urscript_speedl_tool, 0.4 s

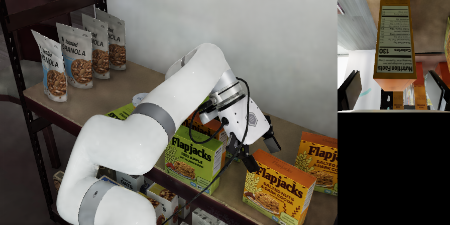R 231 599 679, 51 71 -48, 68 1 73, 88. Camera 744, 0 56 83, 100 0 0

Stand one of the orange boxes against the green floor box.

speedl(in_tool([0.000, 0.000, 0.032, 0.00, 0.00, 0.00]), a=5)
rq_move(0)
